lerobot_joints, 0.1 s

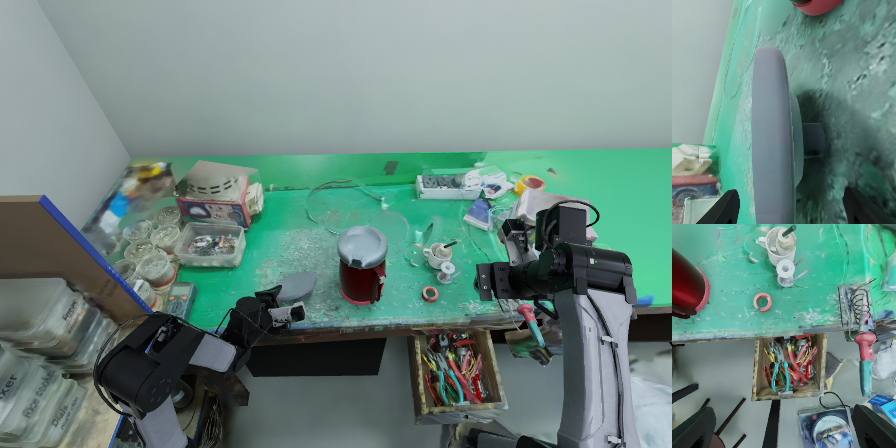R joints -14 77 99 -85 -6 -12, 274 -359 309, 46 -1 -89, -2 -100 0, 92. L joints -24 106 31 51 1 63, 394 134 49, 82 -38 -42, -53 -24 -81, 69. Camera -69 -31 872, 68 1 -74, -1 -100 -2
{"right_j1.pos": -14.2, "right_j2.pos": 77.0, "right_j3.pos": 99.3, "right_j4.pos": -85.0, "right_j5.pos": -5.5, "right_j6.pos": -11.7, "right_grip.pos": 100, "left_j1.pos": -24.2, "left_j2.pos": 105.9, "left_j3.pos": 30.7, "left_j4.pos": 50.7, "left_j5.pos": 0.5, "left_j6.pos": 63.1, "left_grip.pos": 75}

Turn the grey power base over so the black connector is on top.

{"right_j1.pos": -14.2, "right_j2.pos": 77.0, "right_j3.pos": 99.3, "right_j4.pos": -85.0, "right_j5.pos": -5.5, "right_j6.pos": -11.7, "right_grip.pos": 100, "left_j1.pos": -24.6, "left_j2.pos": 106.5, "left_j3.pos": 35.5, "left_j4.pos": 48.5, "left_j5.pos": -1.3, "left_j6.pos": 62.5, "left_grip.pos": 51}
